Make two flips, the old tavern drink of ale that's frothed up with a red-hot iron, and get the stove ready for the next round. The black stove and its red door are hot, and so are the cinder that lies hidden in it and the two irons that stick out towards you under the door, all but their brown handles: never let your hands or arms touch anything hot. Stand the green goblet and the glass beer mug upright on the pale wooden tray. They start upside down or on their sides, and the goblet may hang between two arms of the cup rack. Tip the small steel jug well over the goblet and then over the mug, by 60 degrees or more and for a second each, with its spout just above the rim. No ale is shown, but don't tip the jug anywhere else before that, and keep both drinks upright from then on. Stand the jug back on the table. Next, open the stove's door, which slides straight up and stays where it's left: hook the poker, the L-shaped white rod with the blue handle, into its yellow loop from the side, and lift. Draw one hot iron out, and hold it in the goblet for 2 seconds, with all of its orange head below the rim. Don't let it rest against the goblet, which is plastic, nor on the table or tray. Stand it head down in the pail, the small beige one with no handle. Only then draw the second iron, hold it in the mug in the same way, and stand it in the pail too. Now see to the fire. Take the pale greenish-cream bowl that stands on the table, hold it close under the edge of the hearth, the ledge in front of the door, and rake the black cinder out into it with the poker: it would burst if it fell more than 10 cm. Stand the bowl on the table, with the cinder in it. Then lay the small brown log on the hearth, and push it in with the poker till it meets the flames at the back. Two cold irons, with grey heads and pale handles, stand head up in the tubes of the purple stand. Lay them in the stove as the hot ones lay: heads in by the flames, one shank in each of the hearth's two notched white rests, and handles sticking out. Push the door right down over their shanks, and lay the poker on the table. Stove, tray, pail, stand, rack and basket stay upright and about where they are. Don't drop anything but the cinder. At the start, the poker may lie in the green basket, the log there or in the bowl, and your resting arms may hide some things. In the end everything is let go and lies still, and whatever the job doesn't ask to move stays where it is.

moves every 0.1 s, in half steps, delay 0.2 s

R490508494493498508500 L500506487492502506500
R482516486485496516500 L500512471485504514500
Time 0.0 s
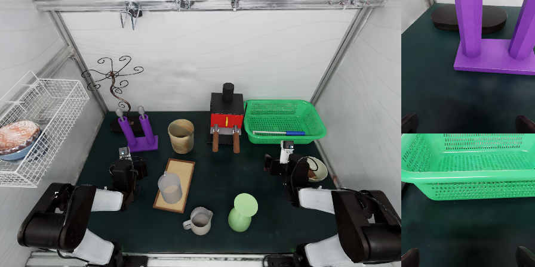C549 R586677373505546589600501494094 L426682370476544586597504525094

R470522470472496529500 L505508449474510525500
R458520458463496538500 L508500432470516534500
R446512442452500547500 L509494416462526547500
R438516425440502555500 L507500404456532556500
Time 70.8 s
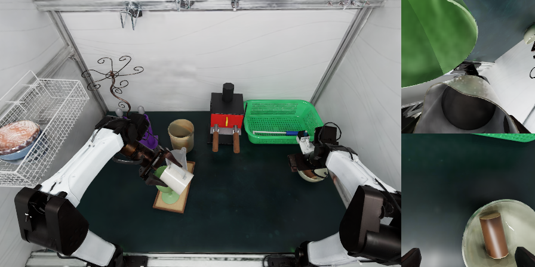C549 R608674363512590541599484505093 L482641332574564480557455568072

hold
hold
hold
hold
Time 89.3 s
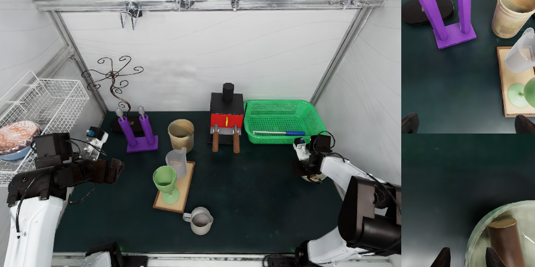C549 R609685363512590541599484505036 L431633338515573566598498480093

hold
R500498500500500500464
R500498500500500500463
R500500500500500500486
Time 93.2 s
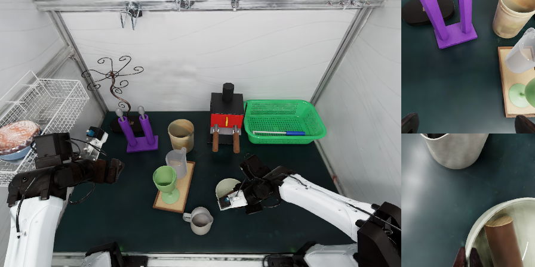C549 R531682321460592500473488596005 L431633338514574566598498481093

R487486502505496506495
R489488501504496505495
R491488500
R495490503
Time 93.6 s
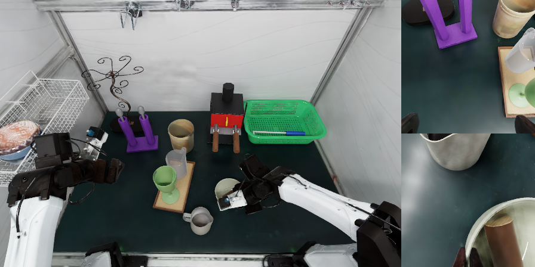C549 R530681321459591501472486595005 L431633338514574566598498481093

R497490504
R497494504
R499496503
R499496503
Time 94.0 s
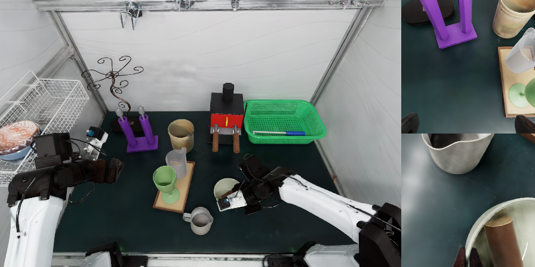C549 R530681321458591501471485595005 L431633338514574566598498481093

R499496503
R499498503
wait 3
R500510504502500504495
R499522507503498507495
R504532503500498504495
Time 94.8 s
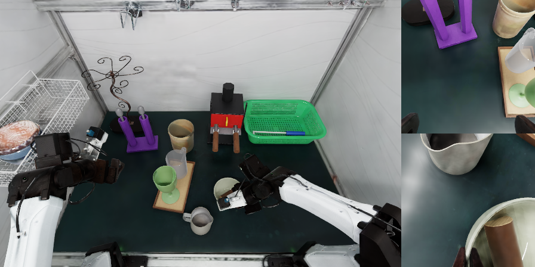C549 R529680321457590502471484594005 L431633338514574566598498481093

R511540495496500500495
R513534494494502496495
R511528495494502496495
R510524493494502496495
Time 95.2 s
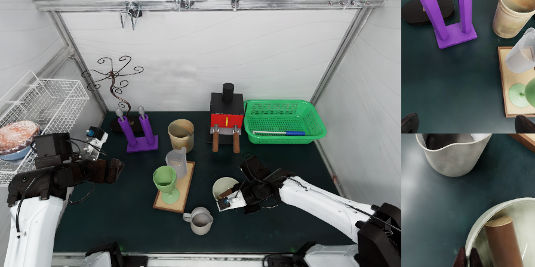C549 R529682322455589503470482594005 L431633338514574566598498481093

R512524492494502496495
R512524492493502494521
R512524492493502494521
R512522492493502494515
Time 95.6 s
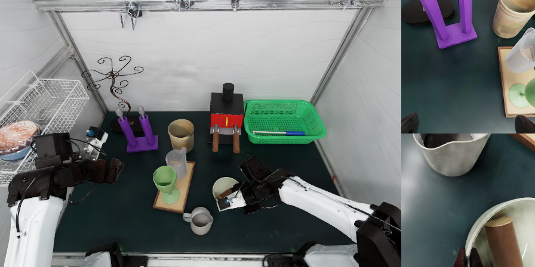C549 R528682322454589504470481594010 L431633338514574566598498481093

R515522489493502494500
R514518487493502494500
R509510491496500495500
R505504496
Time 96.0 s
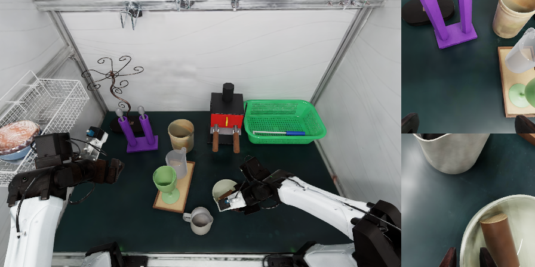C549 R529684322455589502471483594025 L431633338514574566598498481093

hold
hold
hold
R504486494496500497500
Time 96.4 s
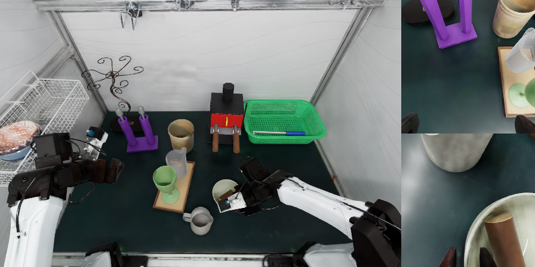C549 R530685322455590502471483594025 L431633338514574566598498481093

R508474489494500496500
R506444495
R503418501502500499500
R510416511505500497500
R520430515507502492500
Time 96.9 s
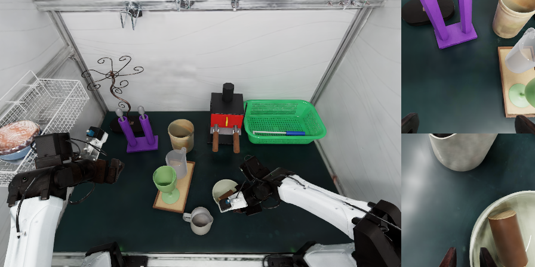C549 R530680321457590499470487595025 L431633338514574566598498481093

R548450539507506486511
R567458561508512480511
R586460597513516476506
R595464612514518473500
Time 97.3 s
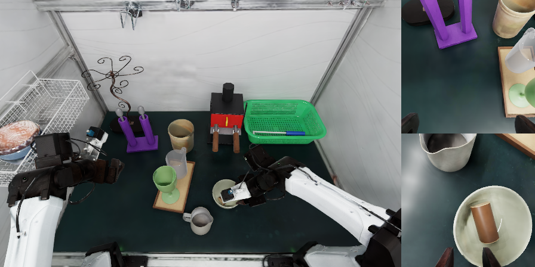C549 R535669328460591505474483595035 L431633338514574566598498481093

R604468621516518473500
R608468624518516472500
R608468630521512470500
R606468635523510469500
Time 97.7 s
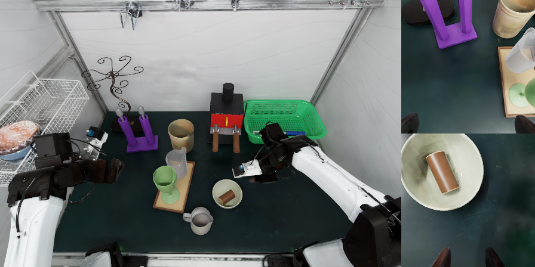C549 R550663349471594517485478596035 L431633338514574566598498481093

R608472639527508467500
R610474638526508466500
R612474637527508463500
R610474638528508462500
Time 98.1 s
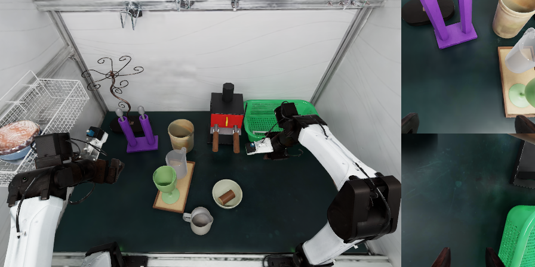C549 R567659371485594529489469594035 L431633338514574566598498481093

R612476637528508462500
R613478639529510459500
R614484641528512462500
R613490639528516462500
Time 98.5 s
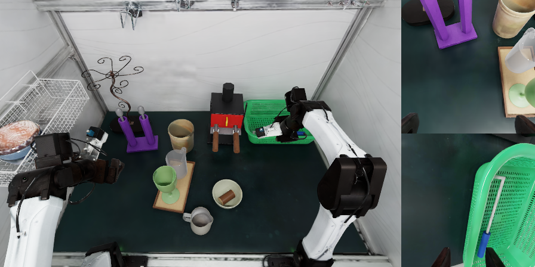C549 R584657392502591541488460591035 L431633338514574566598498481093

R611506627525524468500
R612520615521530474500
R603546586511534481500
R595564561502534486500
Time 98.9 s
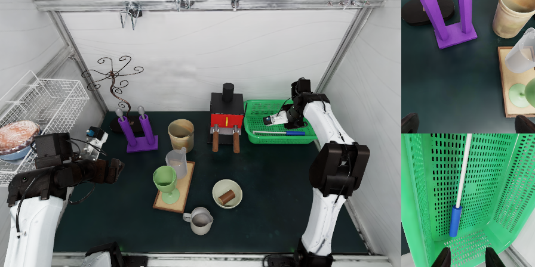C549 R602661414520585549491452587035 L431633338514574566598498481093

R568570536496530491500
R546568527496522495500
R523548516496514497500
R510530513499508498500
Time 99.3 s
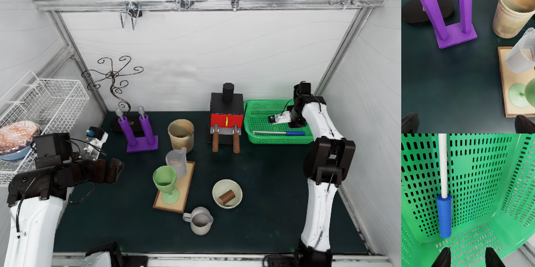C549 R612673420528586544498455589035 L431633338514574566598498481093

R510508511503508496500
R510496511505508496500
R509494509505506496500
R509496509505506496500
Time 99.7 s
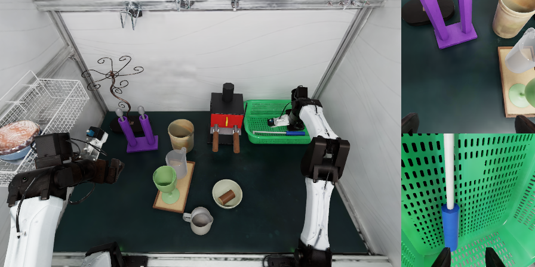C549 R612677421528587541499457590035 L431633337514574566598498481093

R508498507503506496500
R508498507503506496500
R507498506504506498500
R504500503
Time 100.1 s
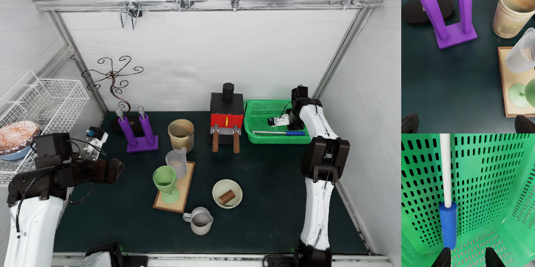C549 R613676421529586542500456590035 L431633337514574566598498481093

hold
hold
hold
hold
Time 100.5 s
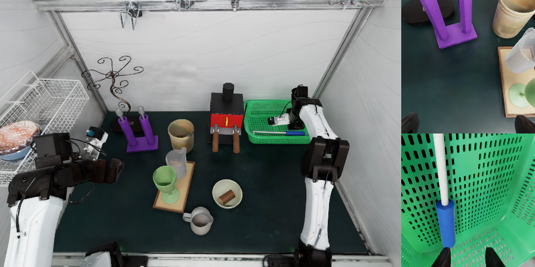C549 R613676422530586542502456590035 L431633337514574566598498481093

hold
hold
hold
hold
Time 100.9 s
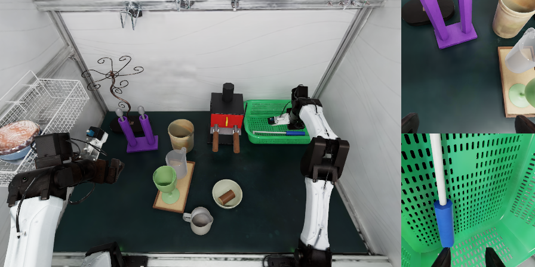C549 R613676422530585542502455589035 L431633337514574566598498481093

R500514496496500500500
R503524492493500499500
R503542492489500501500
R501558493485500501500
R501560493485500501500
R500550496487500502500
R500530496491500500500
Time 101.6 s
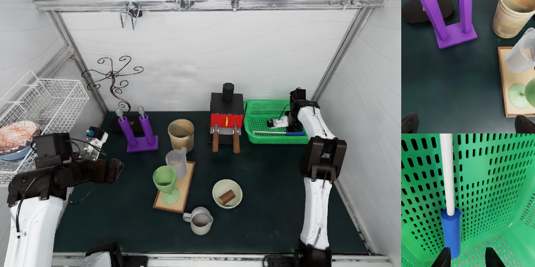C549 R613685421530588537502461592035 L431633337514574566598498481093

R500516500
R500512500496500500500
R502514499
R503516501
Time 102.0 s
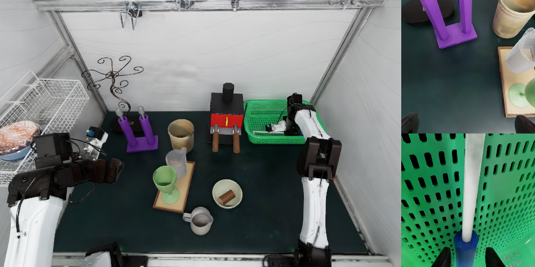C549 R614690421530589534502464593035 L431633337514574566598498481093

R501514502
R501506502
hold
hold
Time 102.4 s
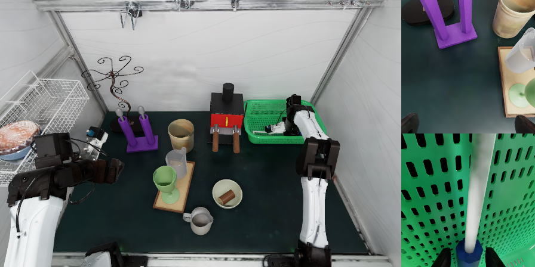C549 R614692421530590533502465594036 L431633337514574566598498481093

hold
hold
hold
hold
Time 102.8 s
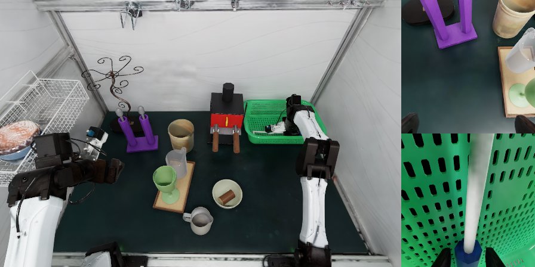C549 R614692421530590532502465594036 L431633337514574566598498481093

R501504502
R501506502
R501506502
R501506502
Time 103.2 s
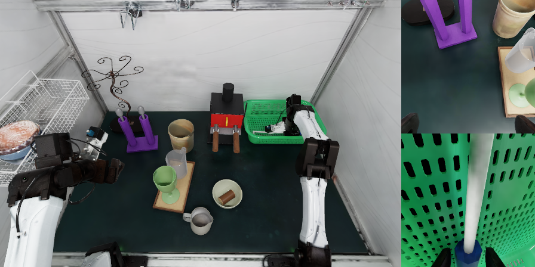C549 R614692421530590532502466594036 L431633337514574566598498481093

R501506502500500500464
R501506502500500500464
R502506499498500501476
R500504496496500500476
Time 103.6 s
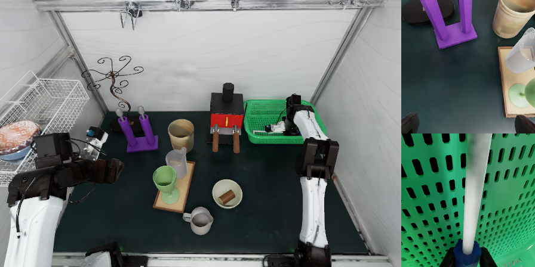C549 R614692422530589534502464593024 L431633337514574566598498481093

R500504496496500500476
R500494496500500500490
R502482499504500500490
R502466499508500498490
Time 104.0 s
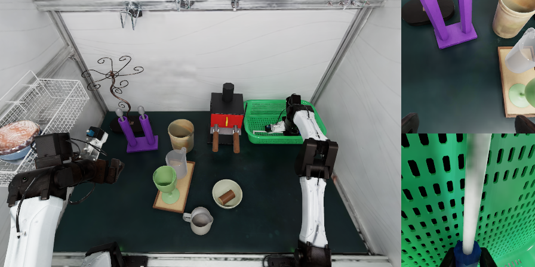C549 R614692422530590533502465594024 L431633337514574566598498481094

R500450500510500498490
R500426500514500498490
R501398502519498498490
R500368500522498496490
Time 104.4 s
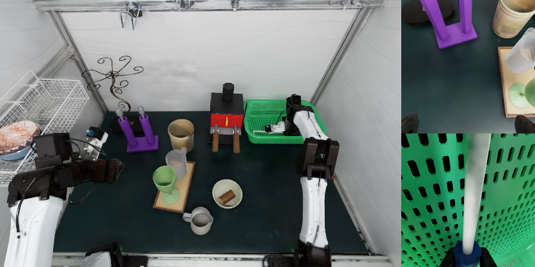C549 R614692422530589535502463593024 L431633337514574566598498481094

R502338504529498495490
R502320508535498494490
R502318508535498494490
R502352508529498495490
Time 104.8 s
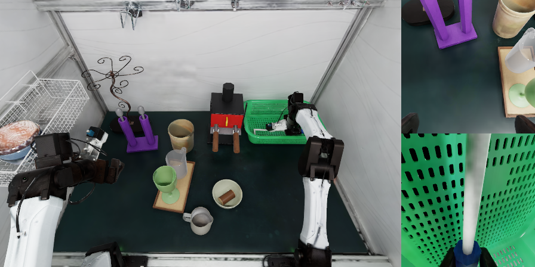C549 R613682421530587538502459591024 L431633337514574566598498481094

R502386508524498495490
R503414505518498496490
R502420504516498497490
R502420504516498497490
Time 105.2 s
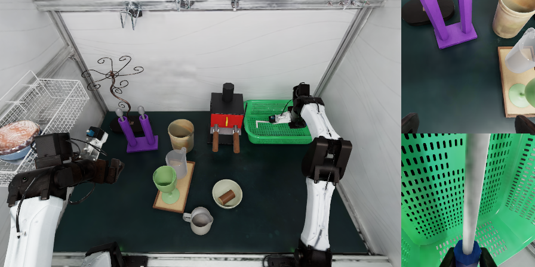C549 R614672421531584544502453588024 L431633337514574566598498481094

R502420504516498497490
R503420505516498497490
R503420505516498497490
R503424505516500497490
R503436505514500498490
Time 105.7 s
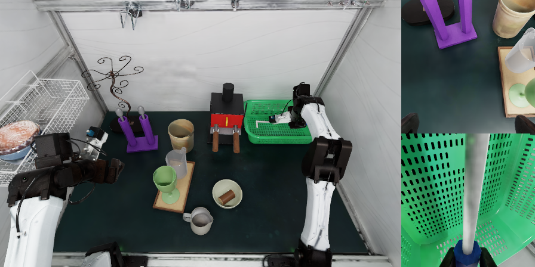C549 R613670421531584544502453588024 L431633337514574566598498481094

R502460504511500499490
R502490504
R502512504
R501520502
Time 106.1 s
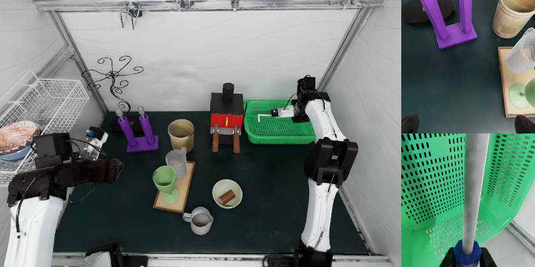C549 R614659421532580551501446584024 L431633337514574566598498481094

R499520503
R498520501
R498518501
R498516501
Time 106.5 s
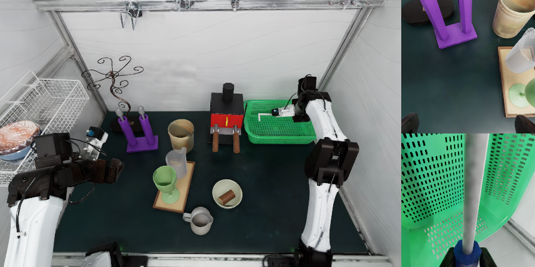C549 R614660422532580551501446584024 L431633337514574566598498481094

R498512501
R498512501
R500512500
R500512500
R500512500
R500510500
R500510500
R500506500
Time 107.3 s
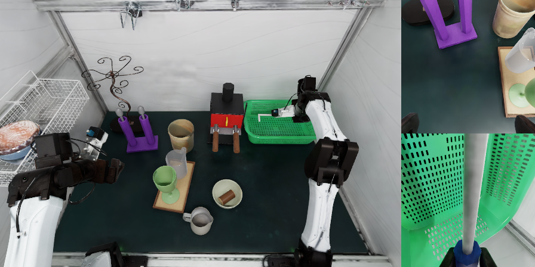C549 R614661422532580551501446584024 L431633337514574566598498481094

hold
hold
hold
R500496487497510499490
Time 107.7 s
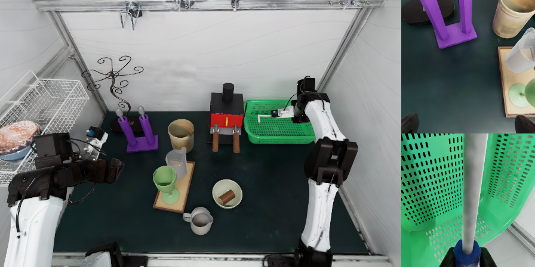C549 R614662422532580550501447585024 L431633337514574566598498481094

R503496474496522500490
R502486453498540501490
R505472436501556502490
R491456416507570506490
R478424407517582507490
R469416402526590512490
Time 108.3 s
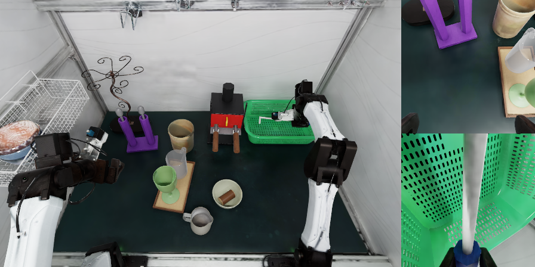C549 R616667414541583537520452585024 L431633337514574566598498481094

R469426402531596518490
R467458403530598526490
R463480404529600533490
R462488410529602533490
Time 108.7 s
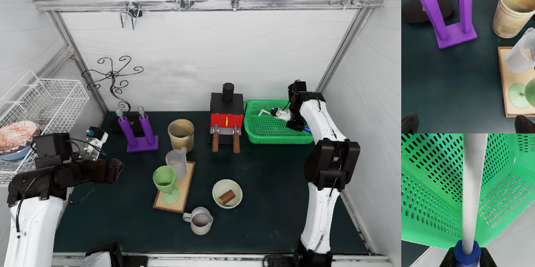C549 R612660401547584527556448565024 L431633337514574566598498481094

R457486414529602533490
R453482420530602530490
R451484421530604530490
R450486422529604528490
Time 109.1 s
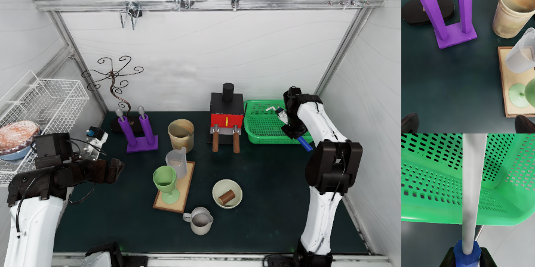C549 R608664389544589513585454525024 L431633337514574566598498481094

R450490422526606527490
R449490425525608524490
R448490427524608522490
R446490428519608522490
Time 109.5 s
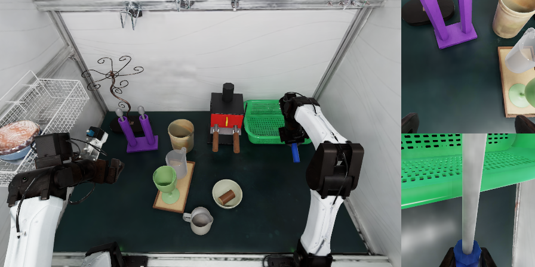C549 R602668378536593503591466477024 L431633337514574566598498481094

R446490428517608521490
R444494429511608519490
R442498426505608520490
R442502426498600519490
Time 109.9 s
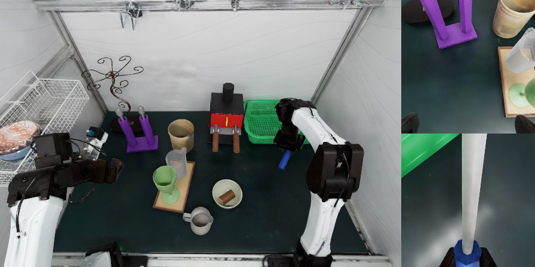C549 R594671369525597494571478433024 L431633337514574566598498481094

R444504425492592520490
R447506435488570521490
R448506443486552522490
R453504452485520525490
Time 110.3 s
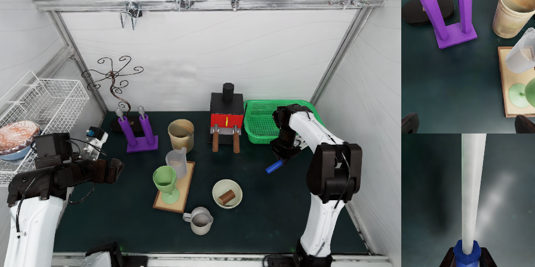C549 R586677360509598484537481409024 L431633337514574566598498481094

R455504457487494528490
R462508463490466531490
R465514464491446533490
R473516471497440530490
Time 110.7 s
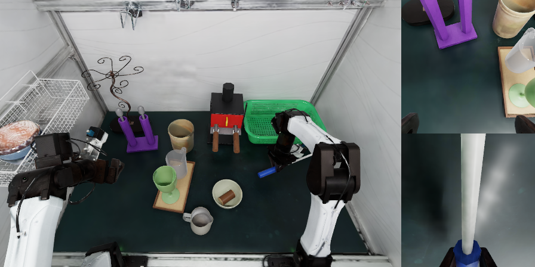C549 R579683354494597476539480410024 L431633337514574566598498481094

R480518476499442527490
R487524482499456516490
R495530485500470509490
R498536487497482504490
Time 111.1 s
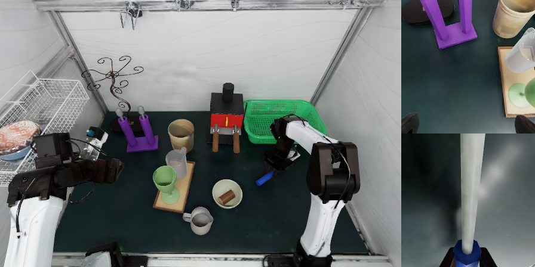C549 R577687353489596474560486422024 L431633337514574566598498481094

R499544485494490501490
R499532485494494501490
R498520481491496500490
R498504481493498499490
